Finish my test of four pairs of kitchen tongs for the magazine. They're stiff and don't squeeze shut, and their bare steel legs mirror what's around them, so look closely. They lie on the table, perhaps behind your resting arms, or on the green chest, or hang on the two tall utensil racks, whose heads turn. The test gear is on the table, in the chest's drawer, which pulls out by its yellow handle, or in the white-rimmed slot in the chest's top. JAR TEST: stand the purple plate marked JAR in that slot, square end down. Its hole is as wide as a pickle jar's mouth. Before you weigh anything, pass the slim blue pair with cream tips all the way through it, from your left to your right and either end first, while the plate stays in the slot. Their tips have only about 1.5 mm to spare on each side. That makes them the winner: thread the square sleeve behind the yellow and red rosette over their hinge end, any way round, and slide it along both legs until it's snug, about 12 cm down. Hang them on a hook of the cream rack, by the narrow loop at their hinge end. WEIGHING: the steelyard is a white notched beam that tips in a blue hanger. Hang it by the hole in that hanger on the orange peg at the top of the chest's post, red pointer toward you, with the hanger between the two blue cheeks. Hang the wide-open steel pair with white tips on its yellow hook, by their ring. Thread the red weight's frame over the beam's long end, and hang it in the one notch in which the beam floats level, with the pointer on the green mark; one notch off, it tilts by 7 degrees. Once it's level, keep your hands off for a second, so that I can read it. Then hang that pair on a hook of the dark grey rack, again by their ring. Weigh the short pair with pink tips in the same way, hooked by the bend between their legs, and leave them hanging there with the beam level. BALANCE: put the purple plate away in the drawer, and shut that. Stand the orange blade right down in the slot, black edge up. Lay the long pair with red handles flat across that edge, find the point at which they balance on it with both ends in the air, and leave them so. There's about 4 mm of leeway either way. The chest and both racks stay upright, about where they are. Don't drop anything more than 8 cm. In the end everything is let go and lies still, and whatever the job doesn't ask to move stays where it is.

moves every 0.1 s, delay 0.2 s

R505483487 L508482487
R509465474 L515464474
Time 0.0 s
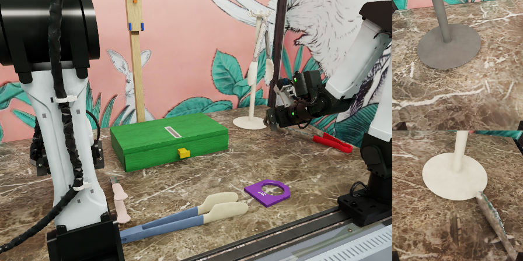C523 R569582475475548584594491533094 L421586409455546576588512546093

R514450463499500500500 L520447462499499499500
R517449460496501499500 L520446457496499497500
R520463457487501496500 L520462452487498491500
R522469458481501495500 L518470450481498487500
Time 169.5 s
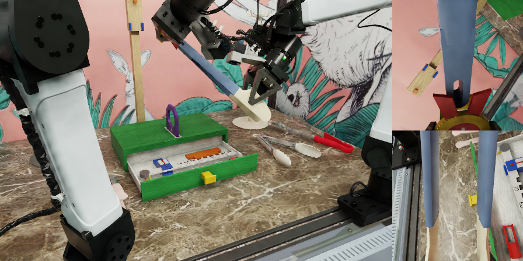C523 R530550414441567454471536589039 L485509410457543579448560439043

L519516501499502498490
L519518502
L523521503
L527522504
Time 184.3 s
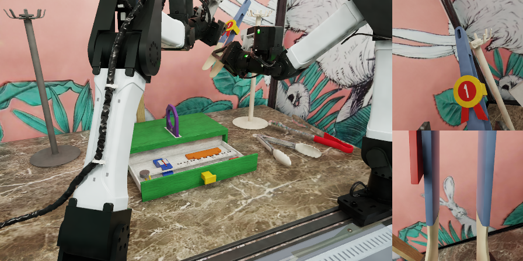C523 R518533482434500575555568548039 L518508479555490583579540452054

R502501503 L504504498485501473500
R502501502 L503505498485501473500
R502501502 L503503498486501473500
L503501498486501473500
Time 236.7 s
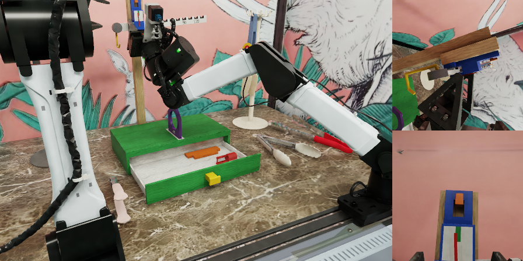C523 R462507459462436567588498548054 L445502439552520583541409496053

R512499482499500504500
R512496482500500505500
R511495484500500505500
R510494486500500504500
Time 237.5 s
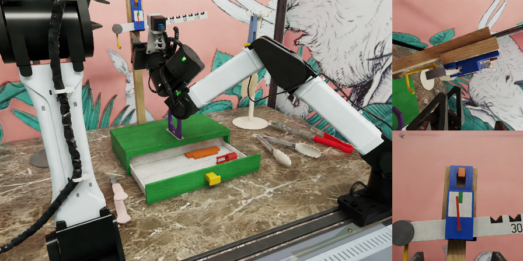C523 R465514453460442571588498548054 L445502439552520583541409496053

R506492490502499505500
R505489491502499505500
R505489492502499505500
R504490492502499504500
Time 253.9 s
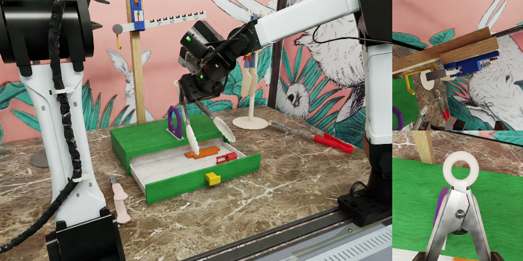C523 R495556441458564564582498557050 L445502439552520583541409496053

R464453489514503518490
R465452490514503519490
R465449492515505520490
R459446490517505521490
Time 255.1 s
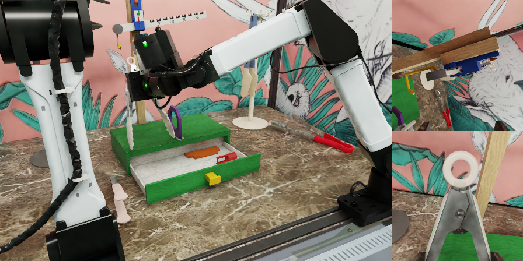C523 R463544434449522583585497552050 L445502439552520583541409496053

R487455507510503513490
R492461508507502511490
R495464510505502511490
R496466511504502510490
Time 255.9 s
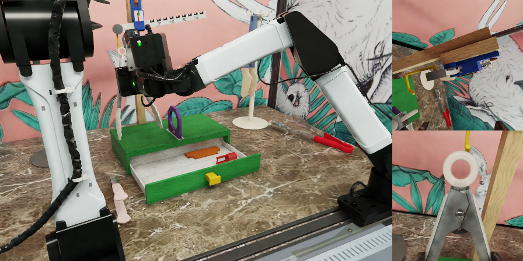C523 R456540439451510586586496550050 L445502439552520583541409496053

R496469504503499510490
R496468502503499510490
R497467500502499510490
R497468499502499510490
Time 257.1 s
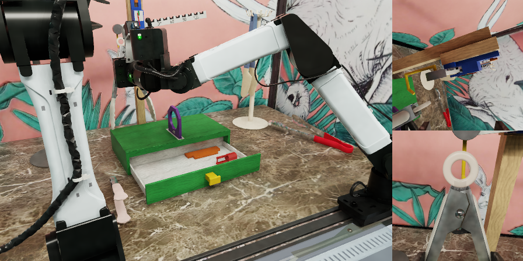C523 R454534441450504587587501550050 L445502439552520583541409496053

R501494500
R502495500
R502495500
R502495500
R502495500
R502495500
R502496500
R501496500
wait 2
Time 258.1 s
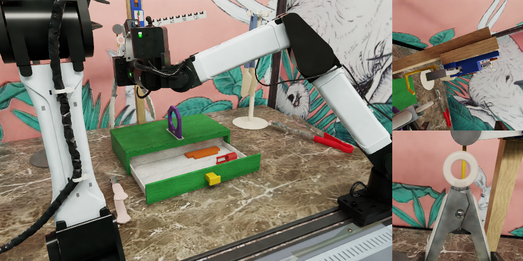C523 R455533441450504587587502550050 L445502439552520583541409496053

R500502500
R500502500
R500502500
R499504502
R499505504501500500490
R498507505
R498509507502500500490
R497512507
R497515506502500500490
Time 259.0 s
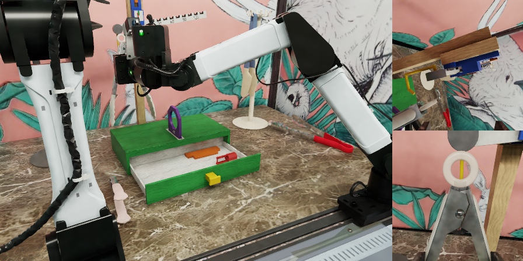C523 R455532442450503587587502550050 L445502439552520583541409496053

R496519505
R495523505502500498490
R495525504501500497490
R494528503501500496490
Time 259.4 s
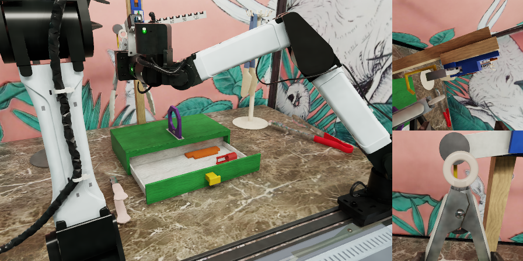C523 R455529444450499587587504550050 L445502439552520583541409496053

R494530502500500495490
R494531501500500495490
R494532501500500495490
R493532501500500495490
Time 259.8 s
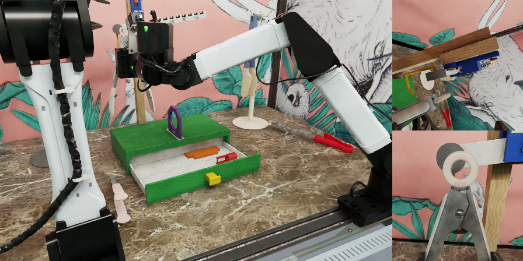C523 R456528444451498587587505549050 L445502439552520583541409496053

R494530501499500495490
R497522501499500496490
R499508500
R501497500
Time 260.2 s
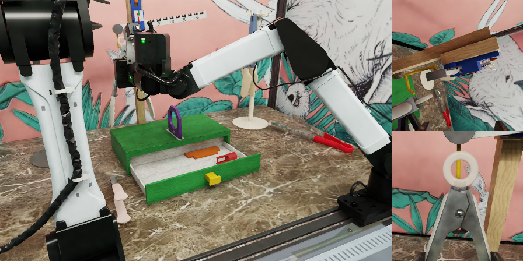C523 R454535444451500587587502549050 L445502439552520583541409496053

R501495500
R501495500
R500495500
R500495500
R500495500
R500495500
R500495500
R500495500
R500495500
R500495500
R500496500
R501496500
R501498500
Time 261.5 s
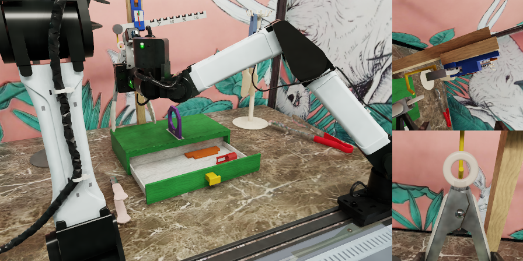C523 R454537444451500587587501549050 L445502439552520583541409496053

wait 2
R499501503501500501490
R497504505503500502490
R496505508504500503490
R494508509505500503490
R492514508505500501490
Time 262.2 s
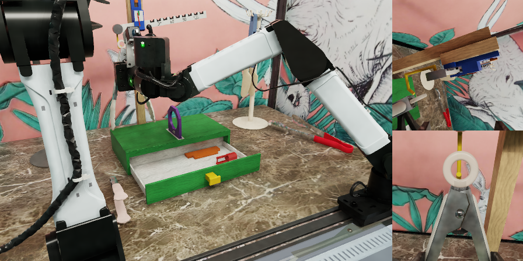C523 R454535445451499587587502549050 L445502439552520583541409496053

R492517506505499500490
R492517504504499499490
R493514503504499500490
R493513503504499500490
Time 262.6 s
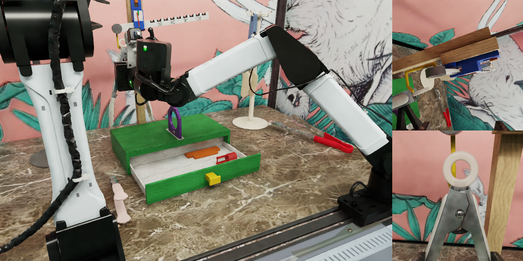C523 R453536448451494587587504549050 L445502439552520583541409496053

R493514504505499500490
R494514504505500500490
R494515505505500499490
R495516506506500499490
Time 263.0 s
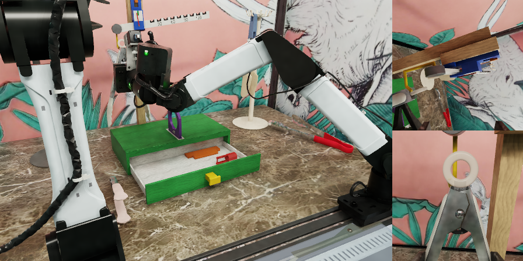C523 R452536448451490587587505549050 L445502439552520583541409496053

R495516507506500499490
R495517508507500500490
R495517509507501500490
R496517508506501499490
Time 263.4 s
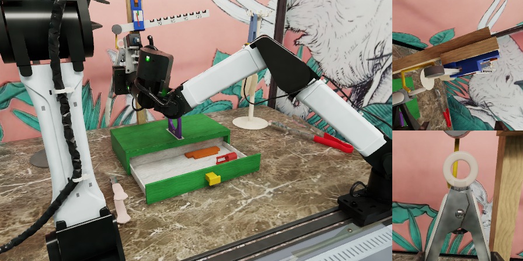C523 R451537449451484586586505550050 L445502439552520583541409496053

R498517508504501497490
R499517507502501496490
R499516507501501496490
R499517507501501496490
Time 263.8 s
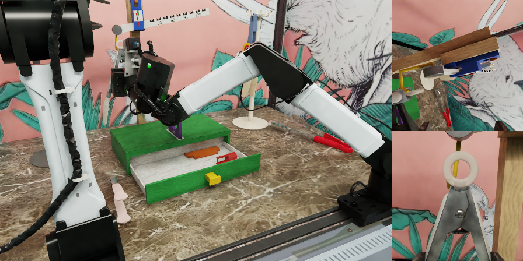C523 R450537449452479585586505550050 L445502439552520583541409496053

R499517507501501496490
R499517506500501496490
R499515506500501495490
R500511505500501496490
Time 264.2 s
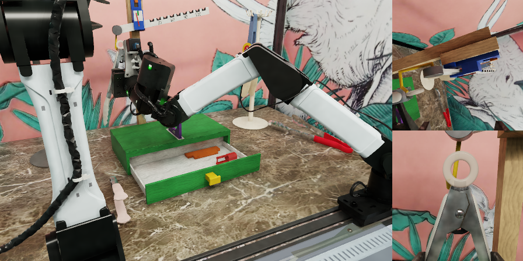C523 R450538450452478585586505551050 L445502439552520583541409496053

R500508504500501497490
R500506502
R499503499
R497497491
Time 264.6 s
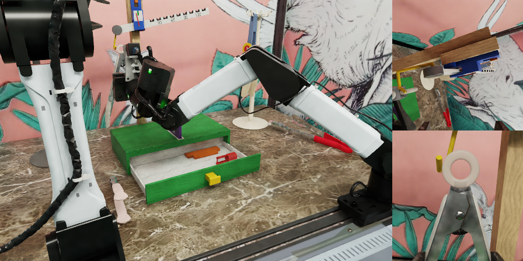C523 R450541452452479585587502549050 L445502439552520583541409496053

R498493490
R497493489
R498493490
R499493493
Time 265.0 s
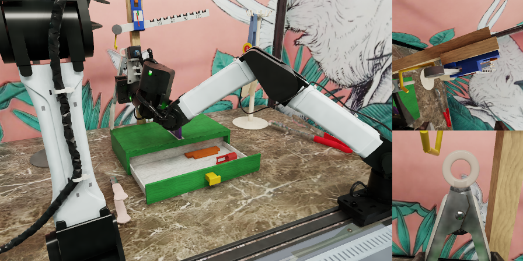C523 R451543454453481586588500548050 L445502439552520583541409496053

R501493497
R502494501
R503494502
R502494502
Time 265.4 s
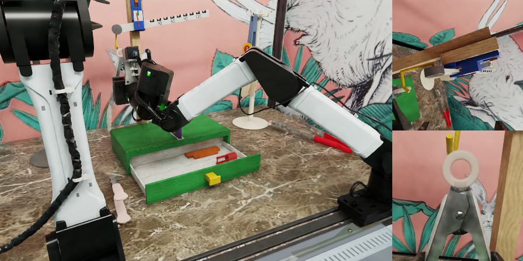C523 R450543452452480585587500549050 L445502439552520583541409496053

R502495502
R502496502
R502496502
R502496501
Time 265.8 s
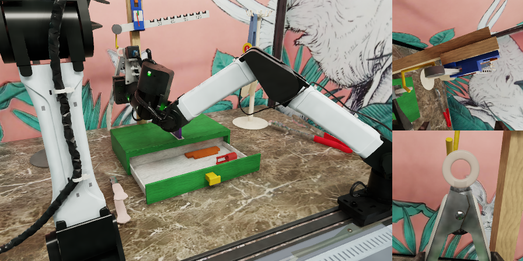C523 R450542452452480585587501549050 L445502439552520583541409496053

R503498495
R504501489
R507500486499500499490
R507496481
R508485478498499499490
R508477479496499500490
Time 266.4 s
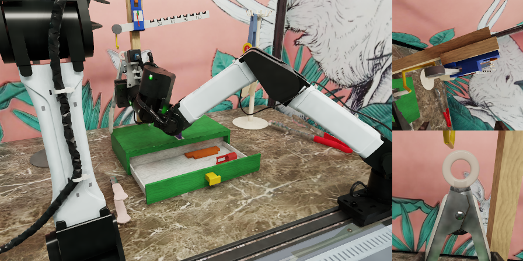C523 R452545451452481586587500549050 L445502439552520583541409496053

R509475480495499499490
R508478482493500498490
R507486483492500496490
R506494484492499494490
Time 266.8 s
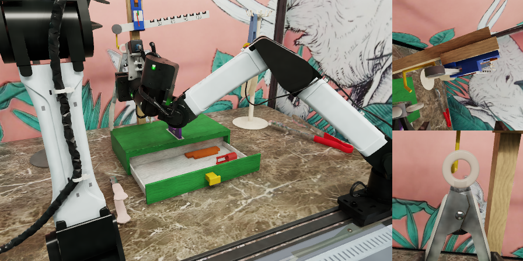C523 R454538445452483586587501549050 L445502439552520583541409496053

R504501488493499493490
R502505492493499493490
R498509498495500495490
R496510501496500496490
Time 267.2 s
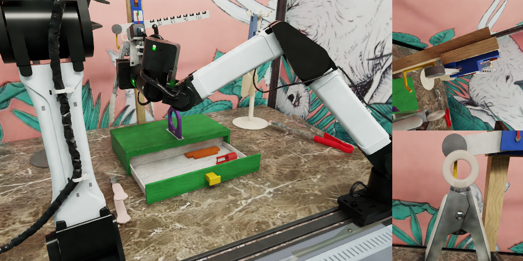C523 R456532441452489587587503549050 L445502439552520583541409496053

R495508503498499497490
R494506505
R493506507
R491508506
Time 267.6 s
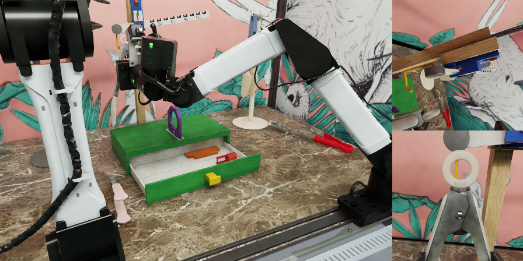C523 R456533441451493587587501549050 L445502439552520583541409496053

R491510506
R492515505
R492518504498499497490
R491520502498499497490
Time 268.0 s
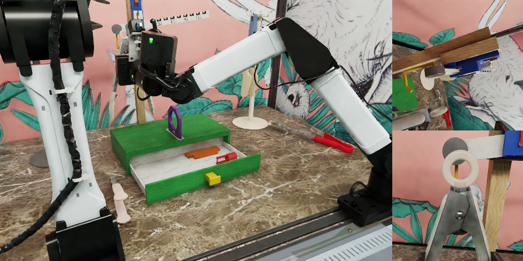C523 R456530442451491587587503549050 L445502439552520583541409496053

R491519502498499497490
R492519502498499497490
R494519502499499496490
R496512501499499497490
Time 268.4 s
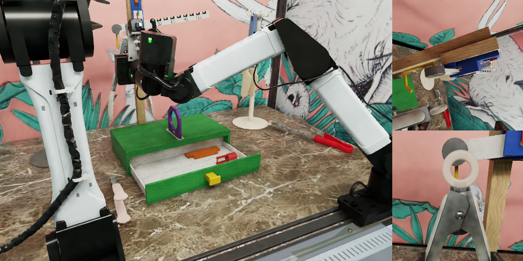C523 R455531442451492587587503549050 L445502439552520583541409496053

R498505501
hold
R500497500
R501497500
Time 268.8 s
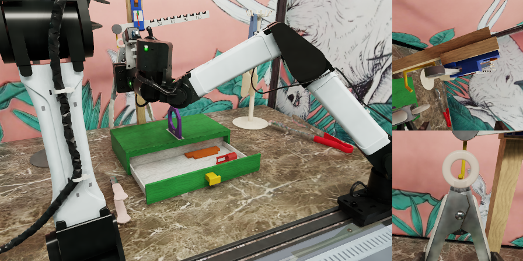C523 R454535443450495587587500550050 L445502439552520583541409496053

R501497500
R501498500
R501498500
R501498500
R501498500
R501498500
R501498500
hold
R501498500
R501498500
R501498500
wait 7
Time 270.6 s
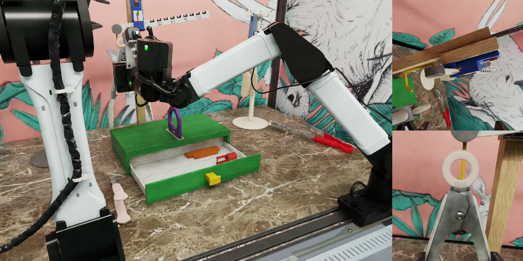C523 R454535443450494586587501550050 L445502439552520583541409496053

hold
hold
hold
hold
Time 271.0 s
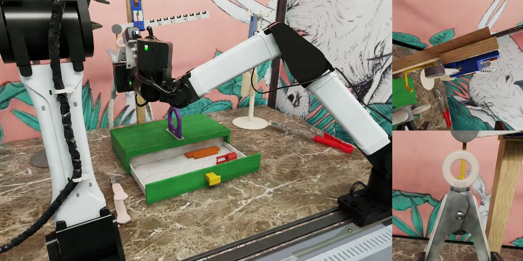C523 R454535443450494586587501550050 L445502439552520583541409496053

R499501502
R498503505
R497504505
R495505506
R493507506
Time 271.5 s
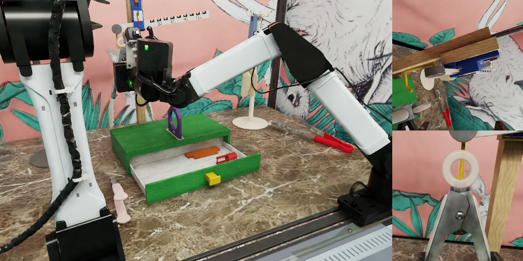C523 R454535443451494587587501550050 L445502439552520583541409496053

R492507505
R492510503
R492512501
R492513499
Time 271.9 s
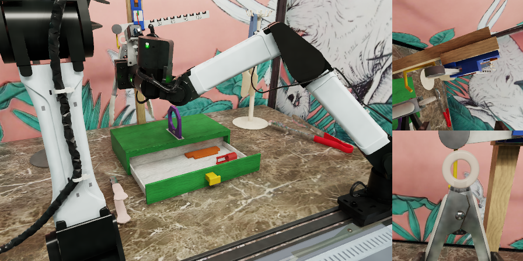C523 R454534446451493587587502549050 L445502439552520583541409496053

R492512499
R492511499
R494510499
R496506499
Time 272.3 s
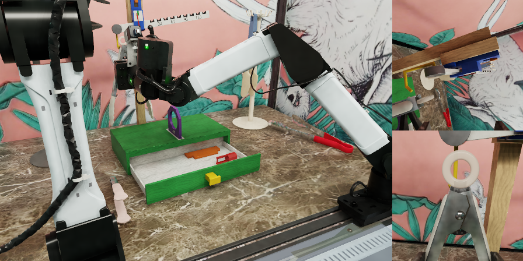C523 R454535446451493587587502549050 L445502439552520583541409496053

R498501499
hold
hold
hold
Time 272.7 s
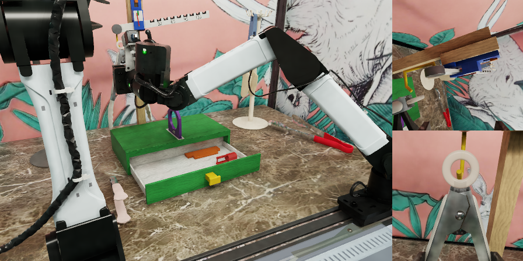C523 R452537446450494587587501550050 L445502439552520583541409496053

hold
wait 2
R499503502
R498504504
R497505505
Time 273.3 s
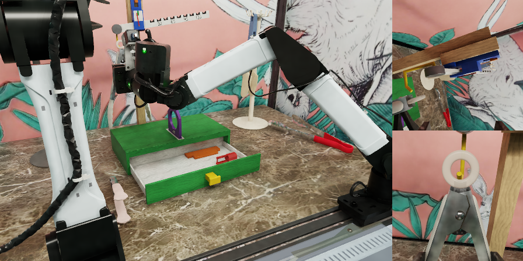C523 R452537446450494587587501550050 L445502439552520583541409496053

R496506506
R497507508
R497506508
R499504506
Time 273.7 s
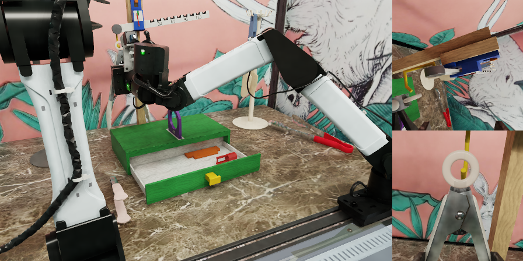C523 R451538446450494586587501550050 L445502439552520583541409496053

R499503504
R500501502
R500501502
R500501502
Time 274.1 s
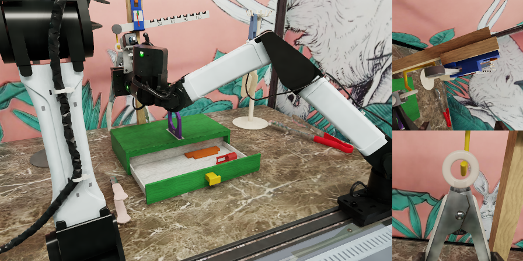C523 R451539448450494586587501550050 L445502439552520583541409496053

R500501502
R500501502
R501501502
hold
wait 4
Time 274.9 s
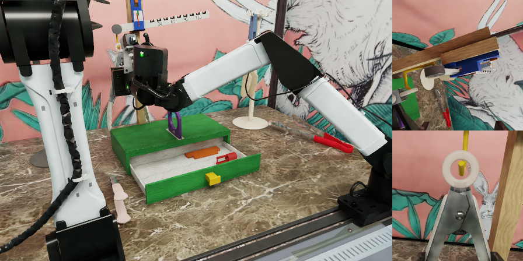C523 R451539448450494587587501550050 L445502439552520583541409496053

R499501501
R498502503
R497503504501500500490
R497503505
R498501504503500502490
R498499503504500503490
R498496502505500504490
R498495503506500503490
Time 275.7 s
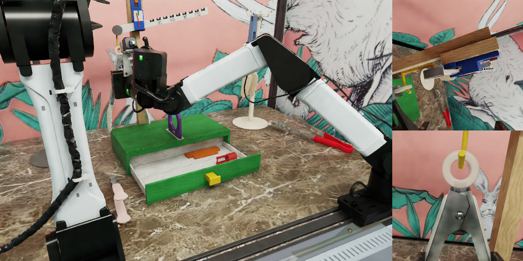C523 R450541450450494587587501550050 L445502439552520583541409496053

R498494503507501503490
R498495504507501503490
R498495504508501504490
R498496504508500504490
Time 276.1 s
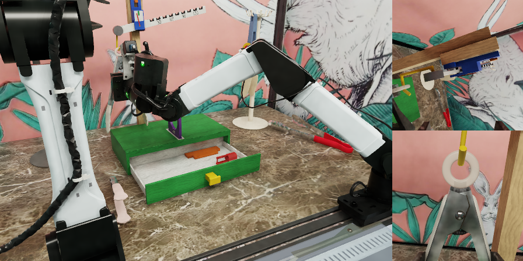C523 R449542451451489586587502550050 L445502439552520583541409496053

R499496503507500502490
R500495501505500501490
R500496500503500500490
R500495499
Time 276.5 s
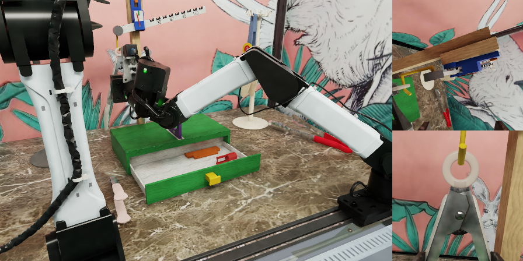C523 R449542452451482586587502550050 L445502439552520583541409496053

R500496499
R500497499
R500498499
hold
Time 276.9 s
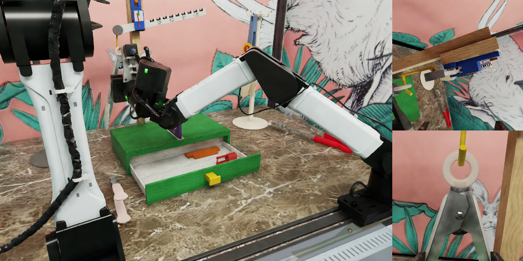C523 R449542452451481585587502550050 L445502439552520583541409496053

hold
hold
hold
R500501500500500500529
